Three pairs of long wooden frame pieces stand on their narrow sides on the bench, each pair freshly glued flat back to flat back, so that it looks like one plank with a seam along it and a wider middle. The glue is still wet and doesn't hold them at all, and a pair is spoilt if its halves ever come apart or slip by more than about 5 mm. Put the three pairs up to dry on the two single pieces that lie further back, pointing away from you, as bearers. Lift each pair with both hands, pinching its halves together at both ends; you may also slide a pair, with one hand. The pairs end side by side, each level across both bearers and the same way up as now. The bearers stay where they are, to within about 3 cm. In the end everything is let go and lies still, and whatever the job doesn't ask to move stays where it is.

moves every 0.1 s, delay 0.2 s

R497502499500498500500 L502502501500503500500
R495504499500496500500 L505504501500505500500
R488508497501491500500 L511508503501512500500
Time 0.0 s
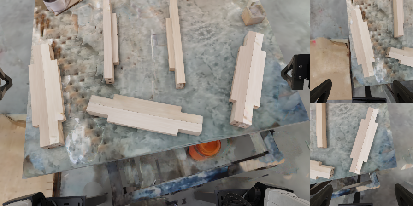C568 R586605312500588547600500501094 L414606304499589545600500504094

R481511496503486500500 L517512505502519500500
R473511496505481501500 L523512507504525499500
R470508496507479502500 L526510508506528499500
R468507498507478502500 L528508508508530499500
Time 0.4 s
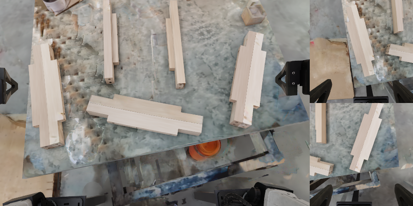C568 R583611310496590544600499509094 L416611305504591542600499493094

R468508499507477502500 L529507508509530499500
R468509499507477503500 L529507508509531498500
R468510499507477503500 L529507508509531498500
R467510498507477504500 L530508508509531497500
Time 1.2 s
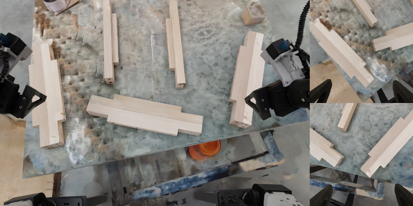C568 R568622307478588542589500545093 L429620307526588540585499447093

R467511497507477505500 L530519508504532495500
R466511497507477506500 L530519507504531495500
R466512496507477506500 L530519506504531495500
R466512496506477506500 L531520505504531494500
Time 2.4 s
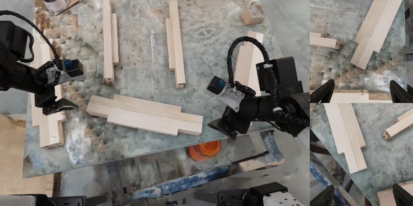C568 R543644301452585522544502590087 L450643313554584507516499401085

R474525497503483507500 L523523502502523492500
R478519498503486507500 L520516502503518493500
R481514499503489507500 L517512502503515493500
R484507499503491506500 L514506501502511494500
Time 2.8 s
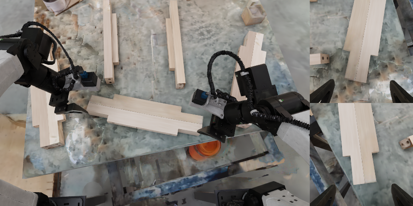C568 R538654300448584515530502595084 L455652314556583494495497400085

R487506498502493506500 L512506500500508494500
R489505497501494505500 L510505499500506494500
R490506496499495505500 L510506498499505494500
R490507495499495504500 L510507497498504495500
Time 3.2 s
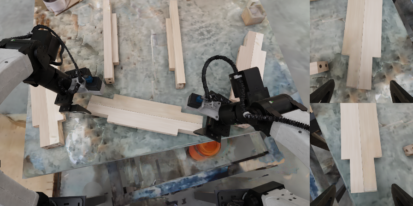C568 R535657301445582515525499597084 L457656315556583492485500401085

R490506494499496505500 L510508495497504495500
R491506494499496504500 L510510493496504495500
R491506494498496504500 L509510492495504495500
R491503495498496504500 L508509491495504495500
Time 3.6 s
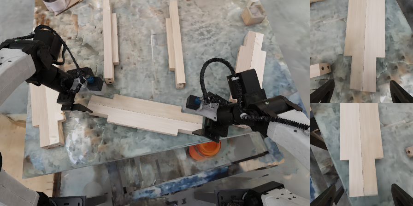C568 R535660301445582514524499597084 L458658316556583493483503401085

R492502495498496504500 L508506490495503495500
R493500494498496504500 L508503490495503495500
R493500493498497504500 L508502489495502495500
R493500493498497504500 L508502489495502495500
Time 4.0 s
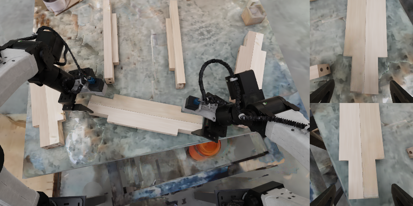C568 R534661301445582514523499597084 L458660317556582492482503402085

R493500493498497504500 L508502489495502495500
R494500494498497504500 L507502491495502496500
R495499497499498503500 L504501492496501497500
R497500498 L502500493496501498500
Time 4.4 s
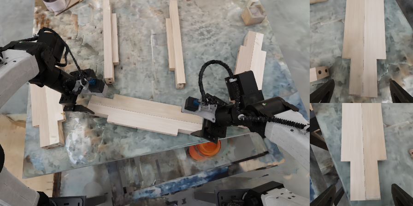C568 R533661300443581512521500598084 L459660316558581491481502402085

L500499494
L499499495
L499499497
hold
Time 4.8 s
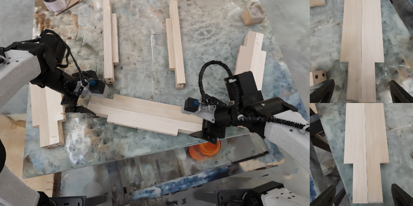C568 R532661299441580511520501598084 L460660314560579488480501402085

hold
hold
L499500502
L499499503
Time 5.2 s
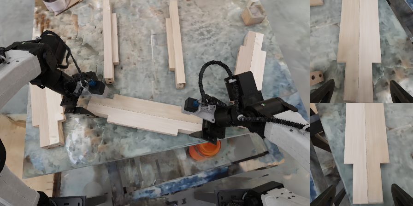C568 R532661299441580511520501598084 L460660314560579487480499402085

L499499503
L499499502
L500499502
L500499502
L500499502
L499499502
L499499502
L500499502
R500505503 L499505504
R500510506 L498511506
R500520506 L498522506
R500525505 L499529507
R500522505 L499528506503500501500
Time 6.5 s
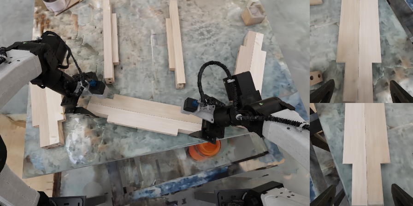C568 R532663300441580510520502598084 L460662314560579486480497402085

R499517507 L499529503
R499512509504500501500 L498527501
R499511508504500501500 L498525502
R500510506 L498523501
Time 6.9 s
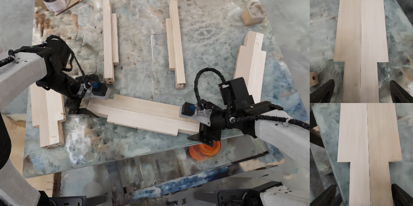C568 R532671299442581509520504598084 L460668315560579486480498402085

R500508505 L498520500
R500506505 L498518499
R500506505 L498518499
R500506504 L498518498
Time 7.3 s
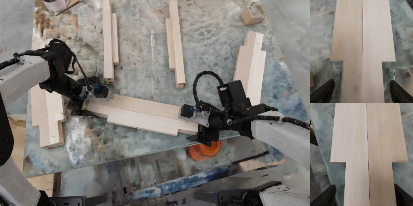C568 R532675300442581510520502598084 L460672316560579487480499402085

R500507504 L498519498
R500504503 L498516497
R501502503 L498513498
R501500503 L498511497
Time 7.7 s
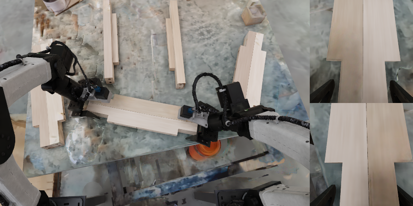C568 R532677300441580510520502598084 L460675316560579487480499402085

R501500503 L498510497
R501500502 L498510497
R501500502 L498510496
R501500501500500500460 L498508497500500501460
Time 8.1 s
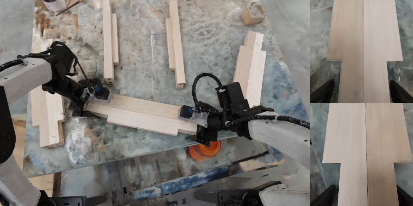C568 R532677301441580511520501598084 L460675316560579487480500402085

R501500501500500500460 L498505499500500501460
R501500501500500500478 L499503501501500500478
R500500499499500500489 L499502500500500500489
R500500499499500500489 L499502500500500500489
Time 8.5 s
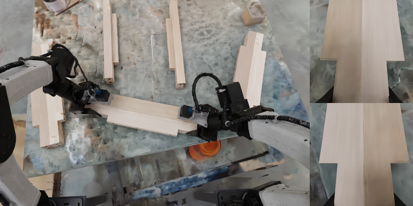C568 R532677301441580511520500598056 L460677315560579487480499402056

R500500499499500500489 L499502500500500500489
L499502500
L499502500
L499502500
L499502500
L499502500
hold
L499502500
hold
R500497500 L499499500
R500494501 L499496500
R499485501 L499486500
R499476501 L499477500
R500463501 L499463500
R500451501 L499448502
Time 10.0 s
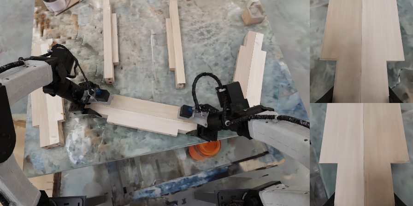C568 R532677301442581510519502598056 L460677315560579486480498402056

R499444503503501501490 L499439505503500501490
R498443504504500502490 L497434506505500502490
R497452503504500503490 L496441503505500503490
R497461501504500503490 L496451500504499503490
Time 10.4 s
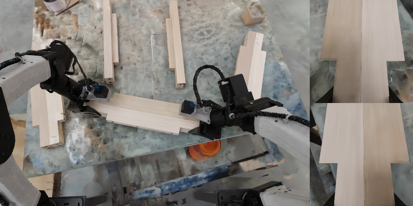C568 R533666301444582508520504598056 L461669315561577484479496402056

R497472500504500503490 L497462499503499503490
R497477501504500503490 L497467499503500503490
R497479502504500503490 L497469501504500503490
R498479504505500503490 L497469502505499502490
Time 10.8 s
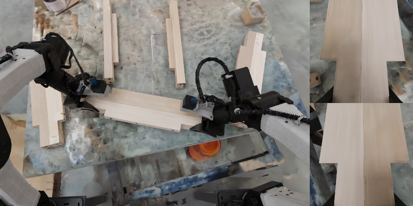C568 R533662301443582508520504598056 L461664315561578484480496402056

R498480504505500503490 L497470502505499502490
R497480504506500503490 L497470503505500502490
R497482504505500503490 L497473502505500502490
R498488503504500502490 L497481501503499502490
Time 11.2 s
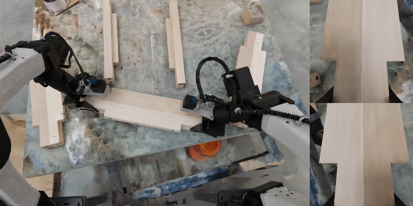C568 R532660301443582509520504598056 L461661315560578484479496402056

R499495501 L498491498
L499498499
hold
hold
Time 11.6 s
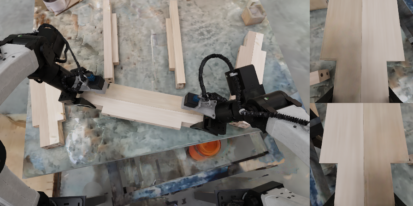C568 R532656301441580511519501598056 L460656315559580487480500402056

hold
R500501505 L500501503
R500501509500499500490 L499501506
R500501521500498500490 L499501514500497499490
R500502532500496500490 L499503521500496499490
R501506541499495499490 L499506528499495499490
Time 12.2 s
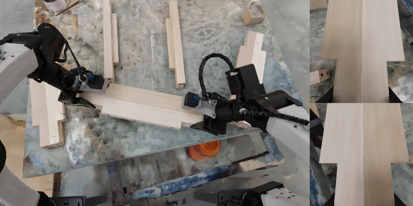C568 R532656302441580511519501598056 L460655316559580488480499402056

R502508543498495499490 L500510531498495499490
R503509536497496499490 L502513526497496498490
R503510535497496499490 L503514525497496498490
R504510537497496499490 L503513526497496498490
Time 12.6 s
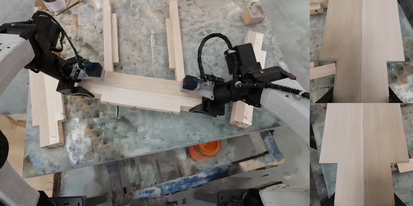C568 R531654315440579509513498599056 L458653324559581494486502401056

R504510537497496499490 L503513527497496498490
R503510539497495499490 L503514528497495498490
R503511539496495499490 L504514527496495498490
R503512536496496499490 L504515525496496498490
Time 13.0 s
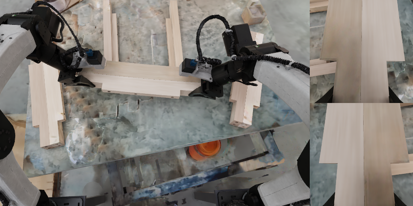C568 R531654328439579507507497600056 L458652333559581498492503400056

R503513536496496499490 L505516526495496498490
R504514535495496499490 L505517526495496498490
R503514531495496499490 L505517522495496498490
R503516531495496499490 L505519522495496498490
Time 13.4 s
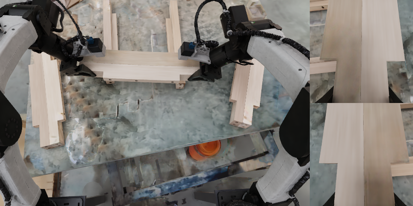C568 R531653343439579503501496600056 L457652344559581502498504400056

R503518531494497498490 L505520523494496497490
R503520534494497498490 L505523527494497497490
R503524530494498498490 L505526526494498498490
R504524516493499498490 L507525515493499498490
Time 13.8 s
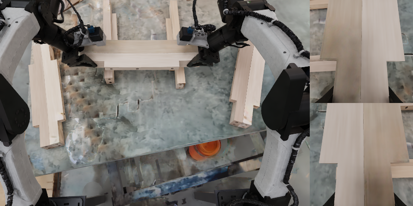C568 R530653356439579501496495600056 L457652353559581506504505400056

R505526509492500499490 L507527510493500498490
R505527507492501499490 L507528508493501498490
R505526507494501499490 L507527509494501498490
R504529505494501498490 L507530507494501497490
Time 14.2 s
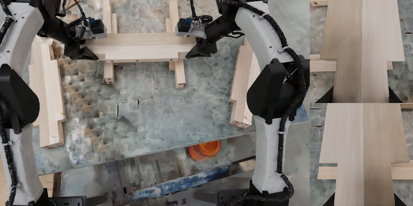C568 R530655362439579500495496600056 L457654358559581506505504400056

R504529502494501498490 L507531503494501497490
R504528502495501498490 L507530503495500497490
R504527502495501498490 L507529503496500497490
R504528502496501498490 L507530504496500497490
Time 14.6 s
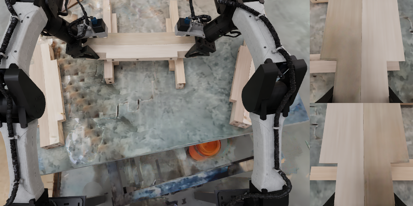C568 R530659364439579499495498600056 L457658360559581505504502400056

R504530503496501498490 L507532504496500497490
R504529503496501498490 L507531504497501497490
R505530503496501498490 L507532504497501497490
R504529503497501498490 L507532504497501497490
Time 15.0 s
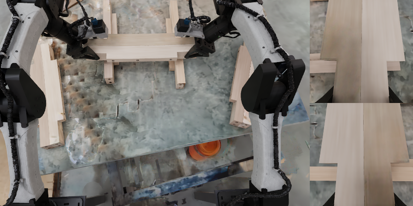C568 R530660364439579498495499600056 L457658360559581504505502400056

R504528503497501498490 L507530504498501497490
R504527503497501498490 L507529504498501497490
R505527502497501498490 L507529504498501497490
R504526503497501499490 L507528504498501497490
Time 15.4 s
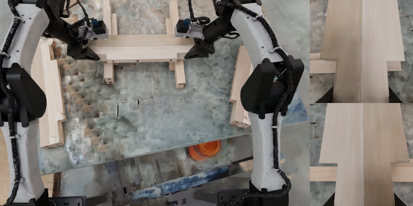C568 R530661364439579498495499600056 L457659360559581504505501400056

R504526503497501499490 L507528504498501497490
R504525502497501499490 L506526503498500498490
R503521501 L505520502
R502511501 L504509502
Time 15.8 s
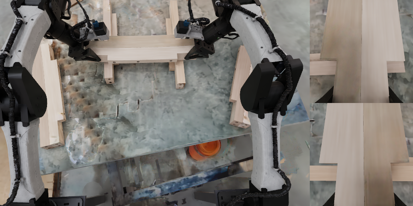C568 R530663365440580497495500600056 L457663361560580503504500400056

R501506501 L502504502
R502506500 L501504502
R502506500 L501504502
R501506500 L501504502
R501506500 L501503502
R501506500 L501503502
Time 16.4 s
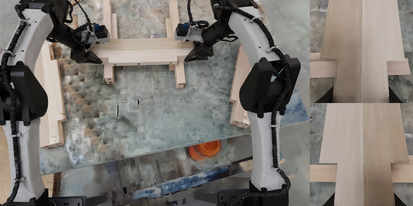C568 R530666365440580496495501600056 L457666361560580502504499400056

R501506500 L501504502
R501506500 L501503502
R501506500499500499528 L501503502500500500528
R501506500499500499528 L501503502500500500528
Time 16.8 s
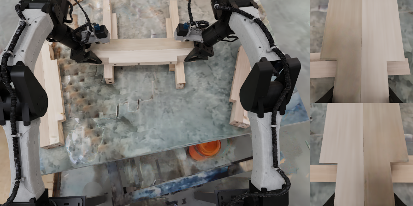C568 R530666365440580496495501600056 L457666361560580502504499400056

R501505499499500499520 L501503501499500500519
R499503496 L500498498
R498501496 L501493498
R498500497 L501491499
